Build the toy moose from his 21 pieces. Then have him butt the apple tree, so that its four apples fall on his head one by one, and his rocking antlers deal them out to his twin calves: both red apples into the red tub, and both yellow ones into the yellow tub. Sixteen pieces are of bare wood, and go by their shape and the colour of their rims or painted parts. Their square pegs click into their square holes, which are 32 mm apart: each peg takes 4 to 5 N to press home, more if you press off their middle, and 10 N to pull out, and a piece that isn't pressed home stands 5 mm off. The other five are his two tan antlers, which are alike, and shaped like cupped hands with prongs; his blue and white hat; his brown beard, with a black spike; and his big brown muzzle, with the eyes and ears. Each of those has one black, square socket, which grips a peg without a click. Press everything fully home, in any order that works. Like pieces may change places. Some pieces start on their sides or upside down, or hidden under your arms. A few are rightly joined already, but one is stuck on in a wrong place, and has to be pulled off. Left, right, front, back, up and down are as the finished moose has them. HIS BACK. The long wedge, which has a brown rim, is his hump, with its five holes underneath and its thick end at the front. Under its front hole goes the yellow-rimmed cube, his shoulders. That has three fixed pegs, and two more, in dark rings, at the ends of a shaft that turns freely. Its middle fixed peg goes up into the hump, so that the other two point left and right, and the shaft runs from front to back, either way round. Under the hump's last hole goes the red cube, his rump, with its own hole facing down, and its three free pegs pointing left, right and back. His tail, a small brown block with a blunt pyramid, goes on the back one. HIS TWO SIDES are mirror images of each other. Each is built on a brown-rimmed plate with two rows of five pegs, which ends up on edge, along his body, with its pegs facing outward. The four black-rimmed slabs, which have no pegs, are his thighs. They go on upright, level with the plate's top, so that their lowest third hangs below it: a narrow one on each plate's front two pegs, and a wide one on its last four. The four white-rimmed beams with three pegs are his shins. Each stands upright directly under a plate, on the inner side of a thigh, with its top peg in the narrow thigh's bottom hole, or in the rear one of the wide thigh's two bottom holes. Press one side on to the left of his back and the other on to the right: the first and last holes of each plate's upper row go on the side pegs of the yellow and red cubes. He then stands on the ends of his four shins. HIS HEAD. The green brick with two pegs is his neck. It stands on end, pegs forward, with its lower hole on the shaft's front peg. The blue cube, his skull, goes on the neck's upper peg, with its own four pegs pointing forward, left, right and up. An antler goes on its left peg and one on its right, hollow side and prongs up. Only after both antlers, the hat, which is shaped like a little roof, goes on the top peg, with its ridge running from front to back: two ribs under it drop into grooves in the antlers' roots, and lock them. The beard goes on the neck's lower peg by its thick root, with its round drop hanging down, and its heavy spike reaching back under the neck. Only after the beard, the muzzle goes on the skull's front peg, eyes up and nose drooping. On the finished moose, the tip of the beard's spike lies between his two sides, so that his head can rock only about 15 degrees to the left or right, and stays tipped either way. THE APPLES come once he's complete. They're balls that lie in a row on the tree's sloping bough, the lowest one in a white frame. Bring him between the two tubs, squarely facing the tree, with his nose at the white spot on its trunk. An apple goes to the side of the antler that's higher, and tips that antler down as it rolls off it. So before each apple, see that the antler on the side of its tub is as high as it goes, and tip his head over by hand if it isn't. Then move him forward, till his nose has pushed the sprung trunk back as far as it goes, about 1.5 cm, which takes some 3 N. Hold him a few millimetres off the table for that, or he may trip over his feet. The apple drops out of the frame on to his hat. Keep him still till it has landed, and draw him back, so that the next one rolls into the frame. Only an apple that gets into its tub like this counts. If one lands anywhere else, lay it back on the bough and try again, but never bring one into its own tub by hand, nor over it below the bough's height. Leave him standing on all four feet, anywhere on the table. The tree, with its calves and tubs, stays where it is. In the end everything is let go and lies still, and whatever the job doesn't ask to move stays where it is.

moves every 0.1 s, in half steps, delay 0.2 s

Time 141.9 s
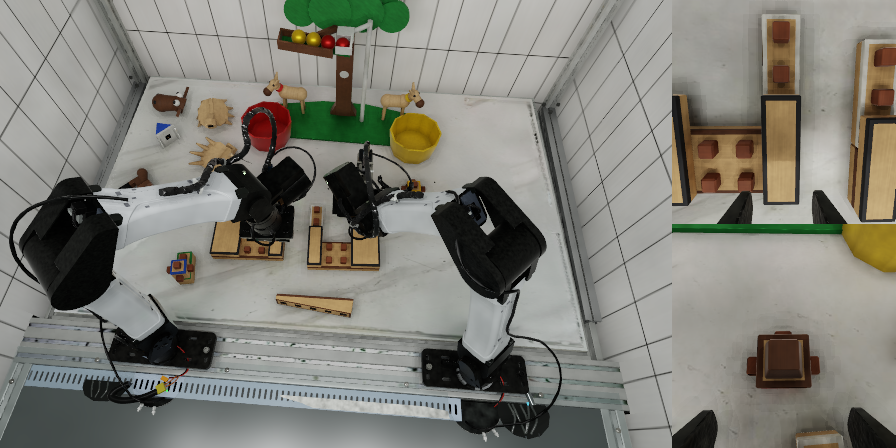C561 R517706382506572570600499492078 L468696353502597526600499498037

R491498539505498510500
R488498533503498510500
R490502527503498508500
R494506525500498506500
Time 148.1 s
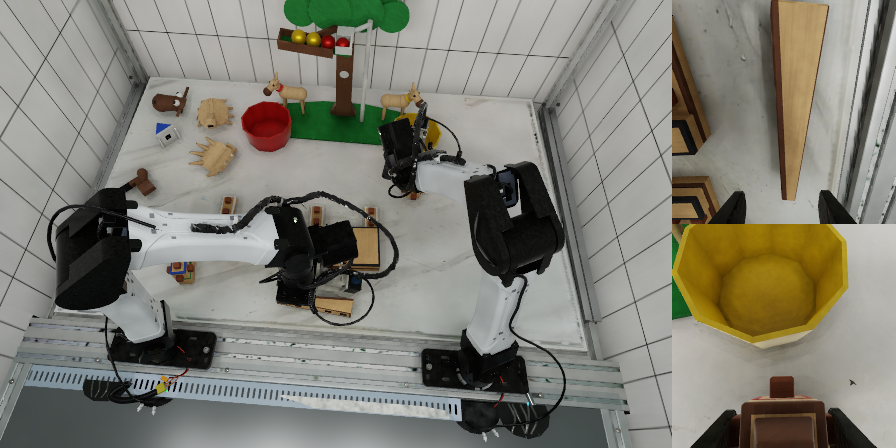C561 R545698397522574564595499468053 L484697318499600504491504400045

R495448512512502503490 L513504489490504499500
R495448512512502503490 L513502489490504499500
R495448514512502503490 L513502489492504499500
R495448512512502503490 L511502489492504499500
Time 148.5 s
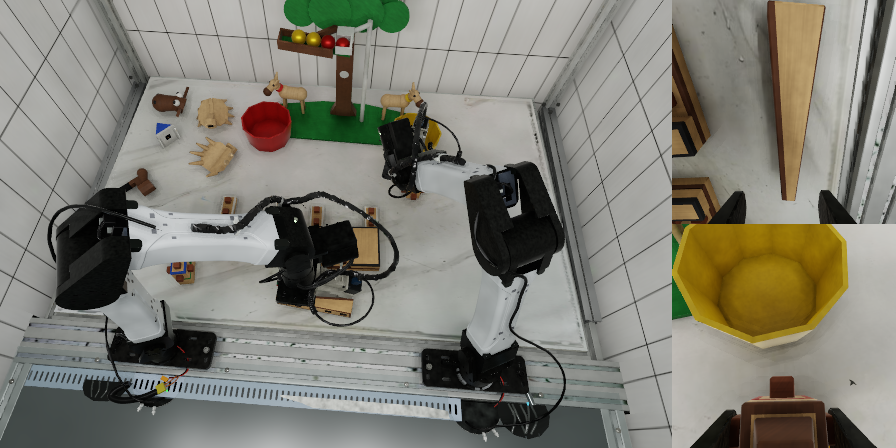C561 R545698397522574564595499468053 L484697318499600503490503401045

R495448512512502503490 L513502489492504499500
R495448514512502503490 L511502491492502499500
R495448512512502503490 L511504491492502499500
R495448514512502503490 L511502491492502499500
R495448514512502503490 L511502491492502499500
R495448514512502503490 L511502491492502499500
R495448512512502503490 L511504491492502499500
R495448514512502503490 L511504491492502499500
R497454512512502503490 L511504491492502501500
R497462510508502503490 L512502493492502501500
R497468508508500501490 L512502493494502500500
R497468508508500501490 L508502493494502498500
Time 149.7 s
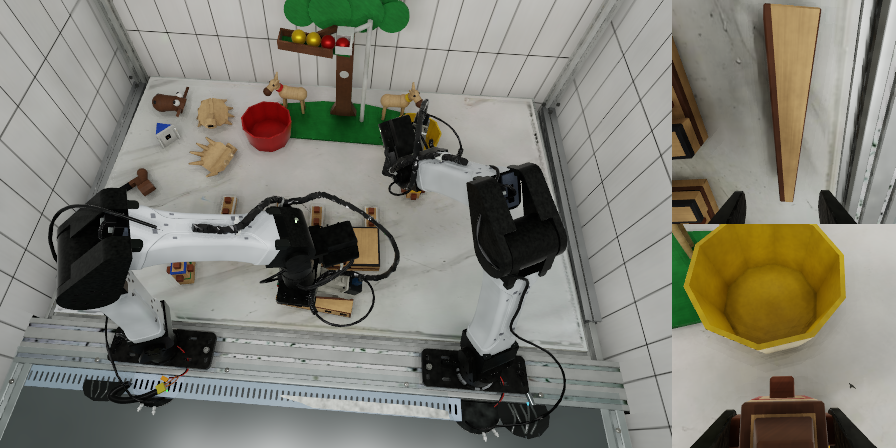C561 R545695398522573565595500468053 L485697317499600502490502401045

R497468508508502501490 L505502492494502498500
R497468508508502501490 L505502492494502500500
R497468508508502501490 L506502494494502500500
R497468508508502501490 L506502494494502500500
R497468508508500501490 L508504493494502498500
R499470508508500501490 L508502493494502498500
R498478506 L508502493494502498500
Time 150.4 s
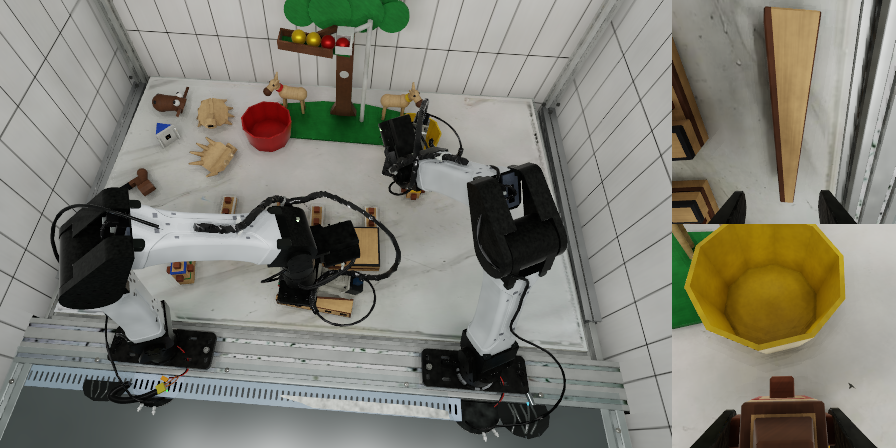C561 R545694398522572565595500468053 L485697317499600502490502401045

R498486504 L508502493494502498500
R498490504 L508502493494502498500
R498490504 L508502493494502498500
R498490504 L508502493
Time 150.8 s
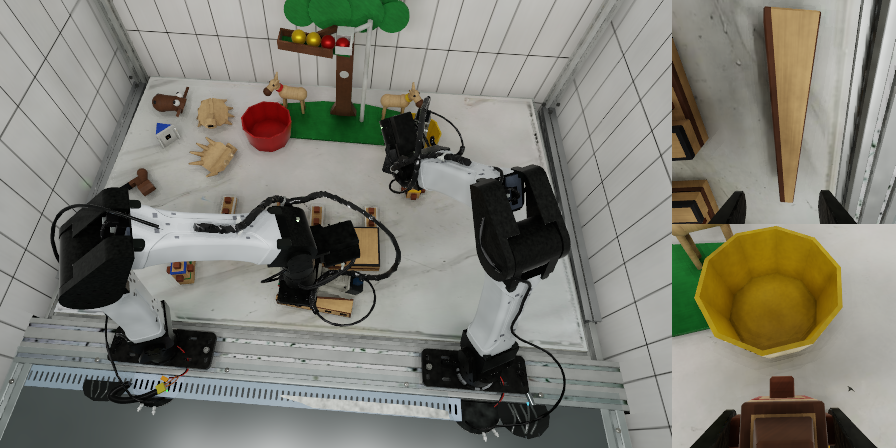C561 R545693398521572566595501468053 L485697317499600502490501401045

R498490504 L506502498
R500490504 L504502500
R498490504
R498492502
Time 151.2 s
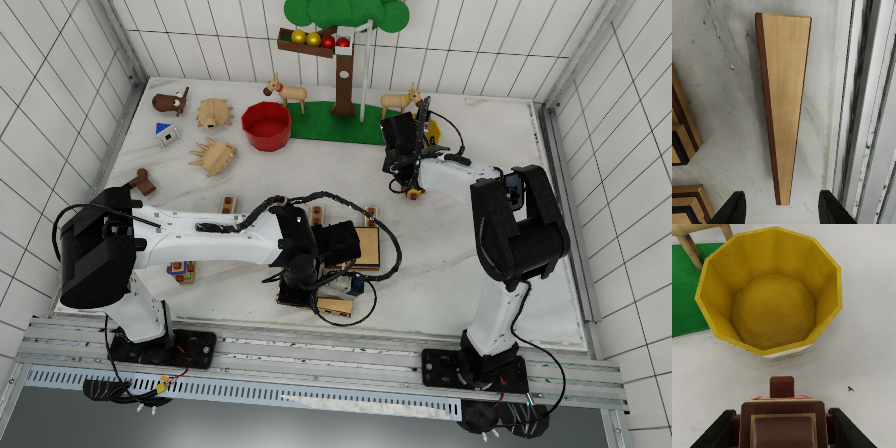C561 R545693398521572567595501468053 L486697316499600500489500401045

R498494502
R498494502
R498496502
R498496502
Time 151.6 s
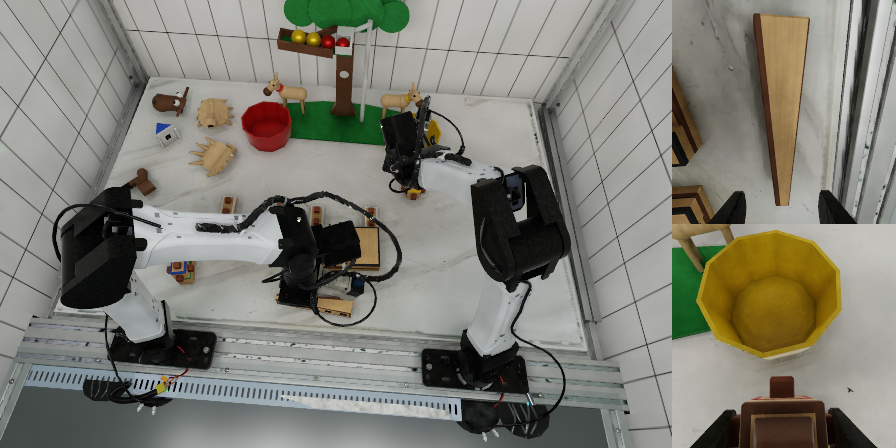C561 R545692399521571567595501468053 L486697316499600500489499401045

R498496502
R498496502
R498496502
R498496502
R498496502
R500496502
R500496502
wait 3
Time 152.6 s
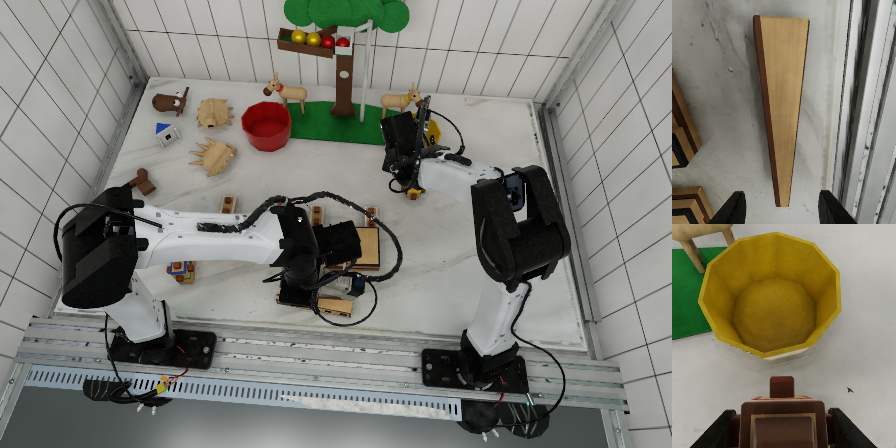C561 R545692399522571567595501468053 L486697316499600499489499401045

hold
L500522500
L500542502
L498540500
L492546499
L492544499
L492538501
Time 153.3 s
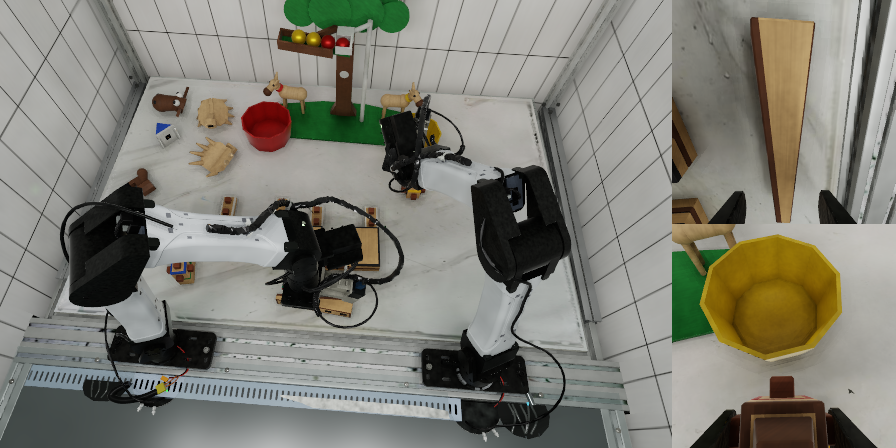C561 R545692399521571568595502468053 L486702316499600499488499401045

L492538499
L494534500
L492532501
L490530499
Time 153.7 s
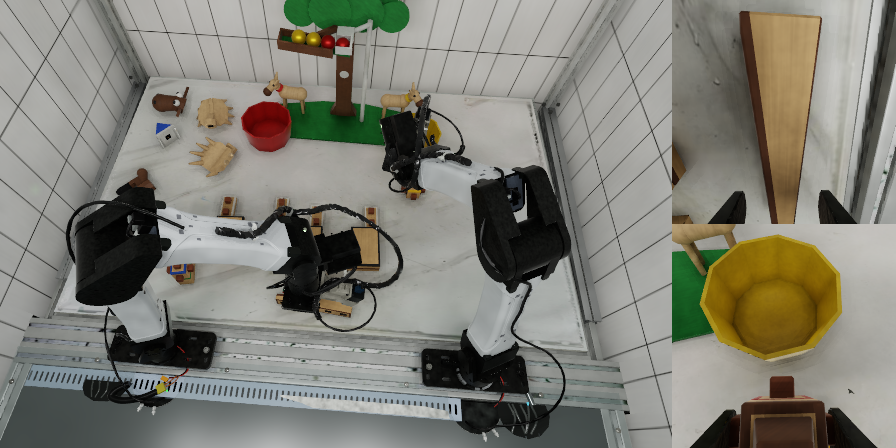C561 R545692399521571568595502468053 L487706316500600500488500401045

L490528499
L490528499
L488526499
L488520499
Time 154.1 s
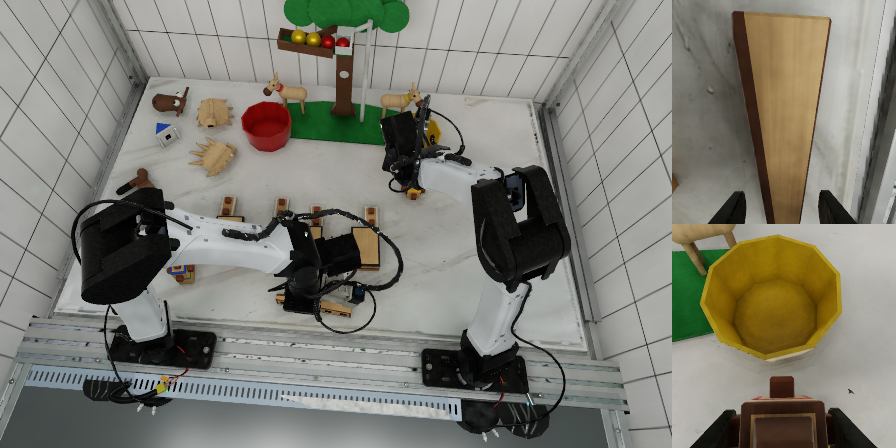C561 R545692399521571568595502468053 L487709316500600500488500401045

L488514499
L488512499
L486512499
L488508497
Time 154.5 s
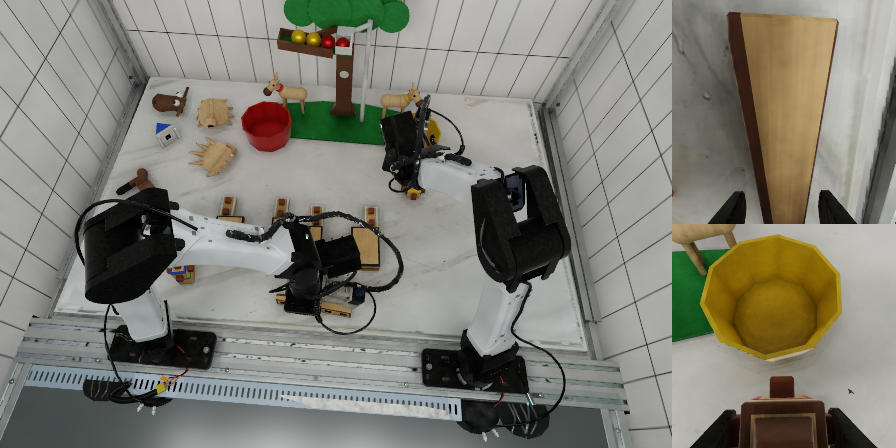C561 R545692399521571568595502468053 L487710317500600500488500401045

L490504497
L490504497
L490506497
L490506497
L492506497
L492504497
L492504497
L492504497
L492506499
L492506499
L492504499
L492504497
L492504497
L492504497
L492504499
L492504499
L492504499
L492504497
L492504497
L492504497
L492504499
L492504499
L492504499
L492504497
L492504497
L494504498
L496502498
L496502498
L496502498
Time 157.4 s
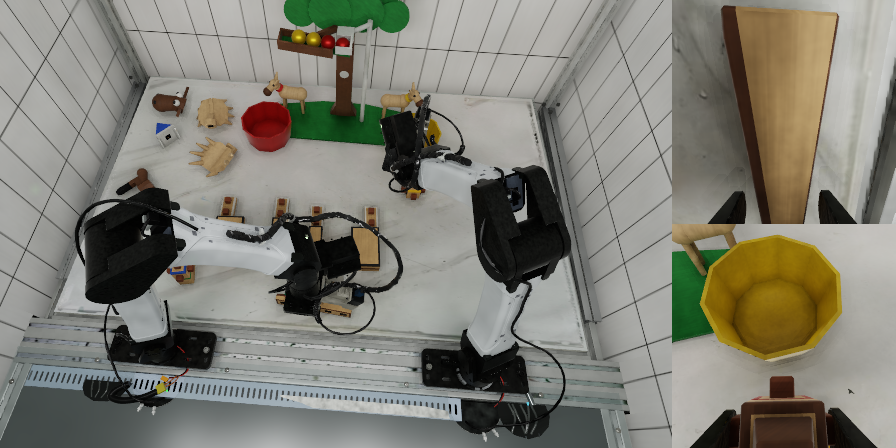C561 R545692399521571568595502468053 L486710316500600500488500401045

L496502498
L496502498
L496502498
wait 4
L500500500500500500460
L500500500500500500460
L500500500500500500477
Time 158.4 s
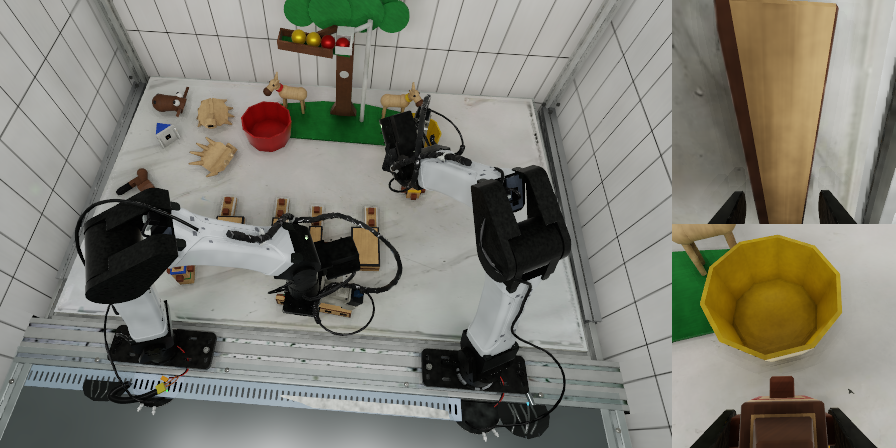C561 R545692399521571568595502468053 L486711316499600500488499401024

L500500500500500500480
L500500500500500500480
L500500500500500500480
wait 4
L500474500
L500450500
L487428513496492500490
L480410526494484498490
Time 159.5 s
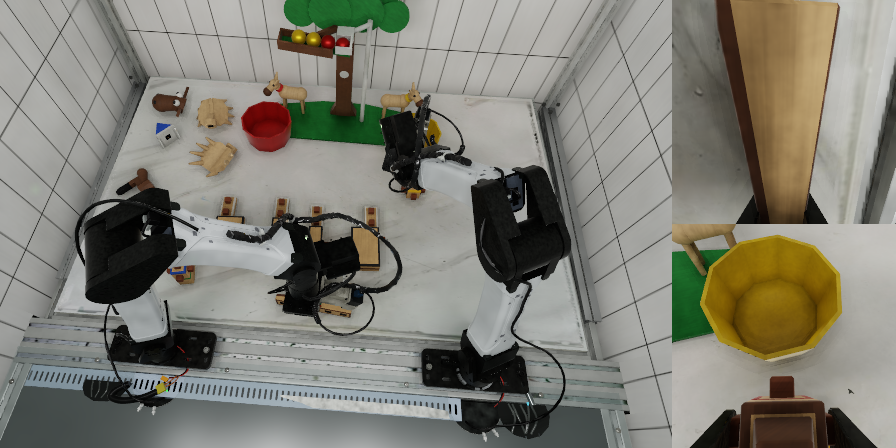C561 R545692399521571568595502468053 L485709316497600499488498401021

L465418539490470495490
L449438542486464497490
L437456537482458499490
L436464533482458499490
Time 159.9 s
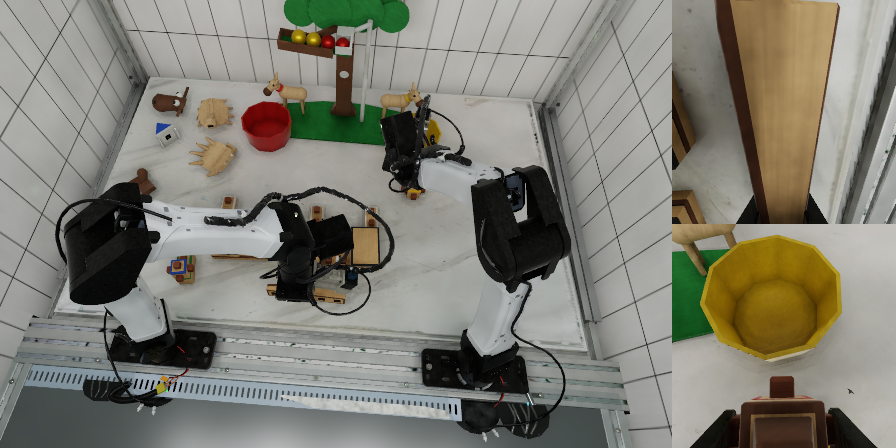C561 R545692399521571568595502468053 L479700323498600493504493400021

L434466525480456497490
L431466519480456495490
R480498495500486494490 L431466511478454496490
R461494493497472486490 L432466507477454494490
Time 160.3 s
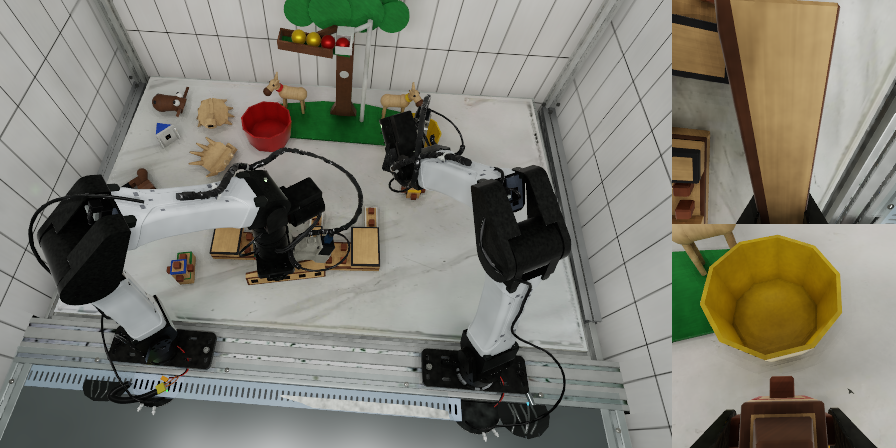C561 R545691399521571568595501468053 L468696329501599484529484406021

R429488485498448474490 L436466501477454494490
R400488477497430464490 L438466497477454492490
R383486468499416458490 L443464490479454489490
R379486467503410454490 L447464488479454489490
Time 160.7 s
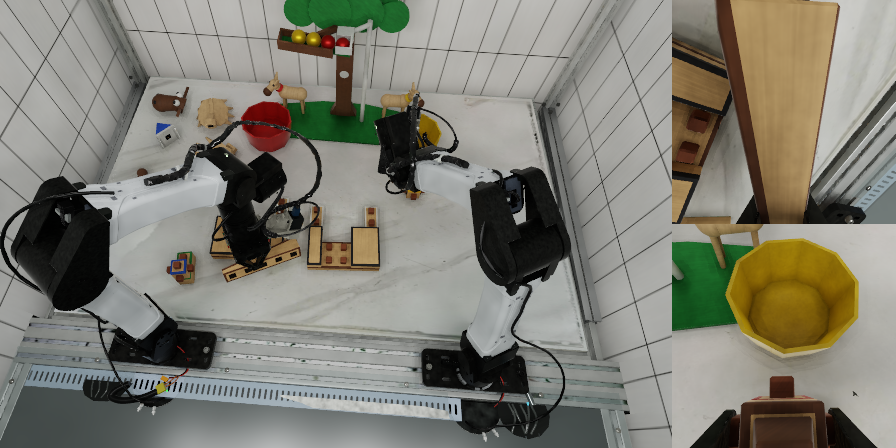C561 R537689397516569571599492486053 L458693332507597476550475417021

R383484460506408449490 L451462484479454487490
R383482458510406447490 L455464483479452487490
R382480454514406447490 L460464481481452485490
R384480450516406447490 L466464478481452485490
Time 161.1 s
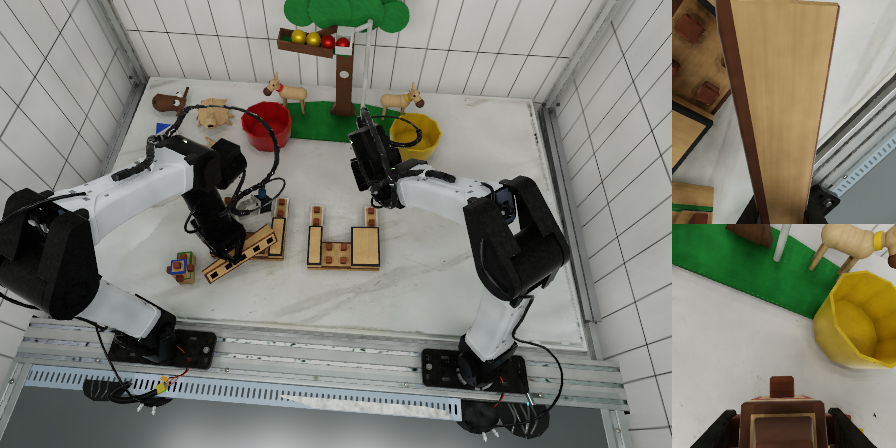C561 R520687391499566575590468529053 L449689333519594471569466436021

R388478444522408446490 L473464482483452483490
R389478438524408448490 L475464484483452483490
R391478432528408448490 L483464493483452481490
R393476430532410449490 L490466499485452481490
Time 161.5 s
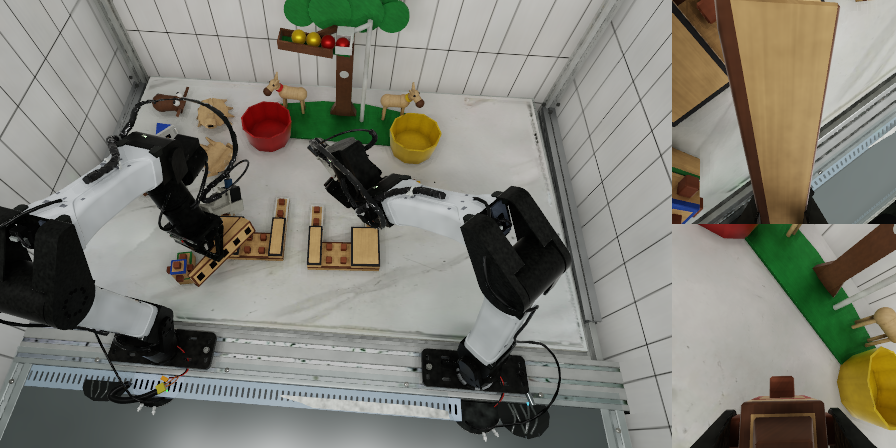C561 R503683383482562576557444560053 L442685332532590471581458460021

R396476425536410449490 L505470514487458483490
R398474419541410451490 L516474527489462483490
R404474415545412453490 L532482548493470486490
R405472411549414452490 L541488569495474488490
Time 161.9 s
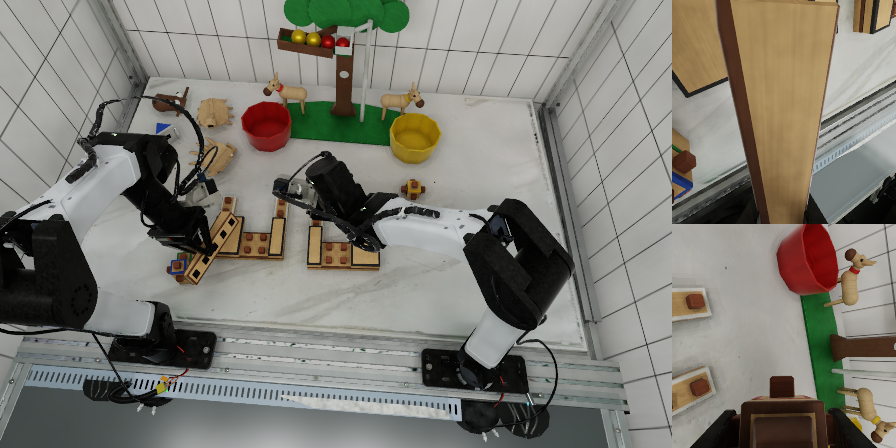C561 R486679370462557573505423563053 L440682334545585473585450484021

R415474412549420458490 L550494579501480490490
R424474417547426462490 L556498578503486490490
R443480434540440471490 L559500570505490492490
R454484449532452478490 L561500568505492492490
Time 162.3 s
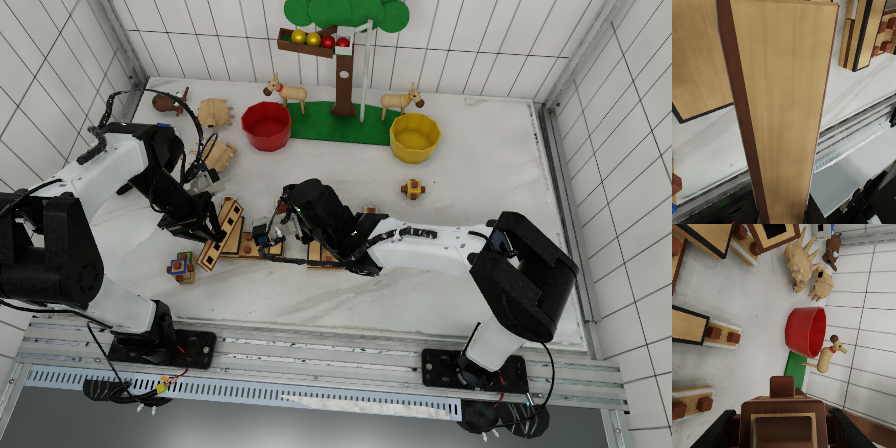C561 R474675357447551567467414539053 L446684344549583474585448494021

R470492468519468487490 L559498564506494494490
R480498479512480493490 L557496562506496494490
R487502485504488498490 L550490556506496494490
R489502487502490502490 L544486551506496494490
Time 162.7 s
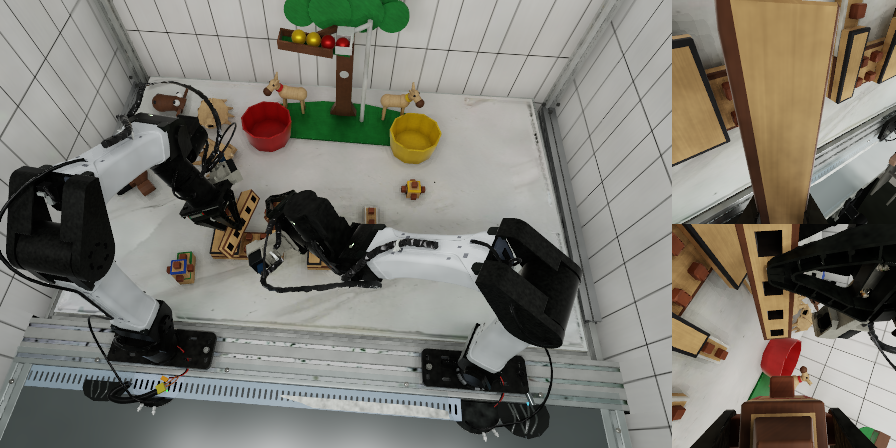C561 R471673354442549565455414525053 L454686351550583475585447495021

R489504487500492502490 L539482545506496494490
R489504487498492504490 L537480541506498494490
R489502487498492504490 L528484530506498494490
R489504487498492504490 L520486521506500494490
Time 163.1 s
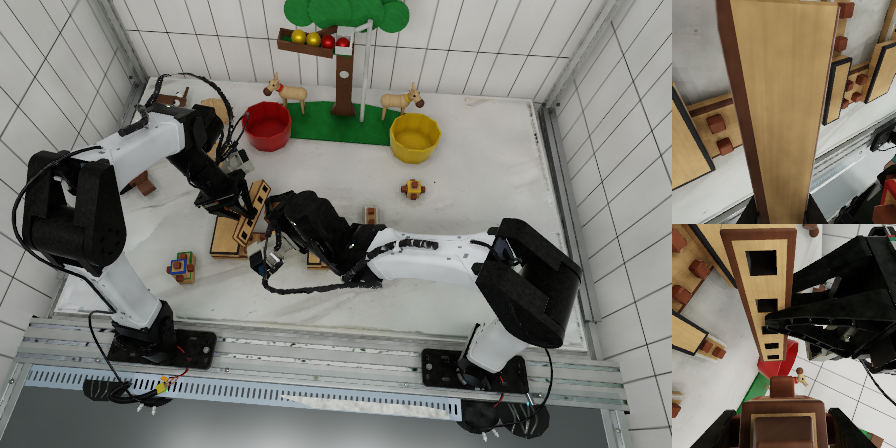C561 R471673354442549565454414523053 L458686356550583476585447496021

R489504487498492502490 L513486515504500494490
R489504487498494502490 L511486513504500494490
R489504487498494502490 L511486513504500494490
R489504487498494502490 L511486513504500494490
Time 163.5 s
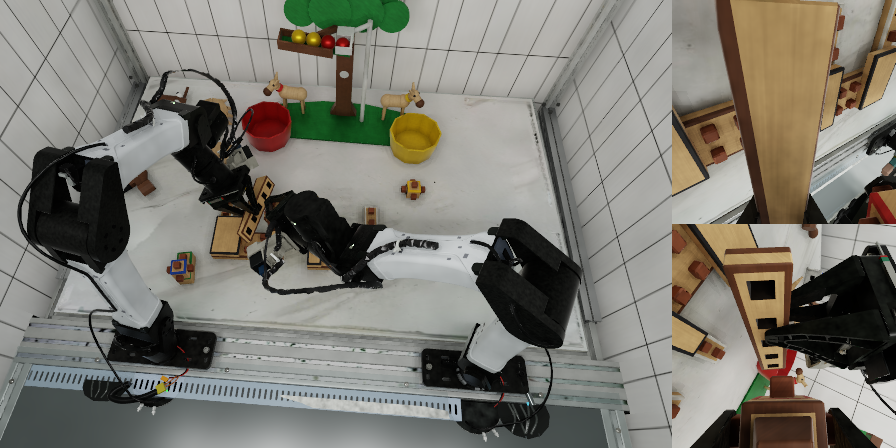C561 R471673353441549565454414523053 L459686357551583477585447496021

R489504487498494504490 L511486511504500494490
R489504489498494504490 L511486511504500496490
R491504491498494502490 L511486513504500496490
R493504490498494502490 L511486513504502496490
R493504490498494502490 L511486513506502496490
R493504492 L511488511504502496490
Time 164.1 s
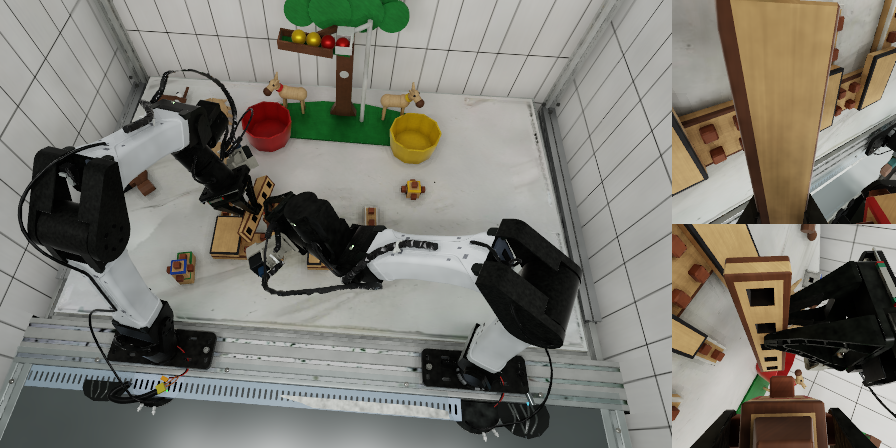C561 R470673353441548564454414523053 L459685358551583477585447496021

R493504492 L509488509504502496490
R493504492 L509488509504502496490
R493504492 L509488509504502496490
R493504492 L509488509504502496490
R496504494 L511488509504502496490
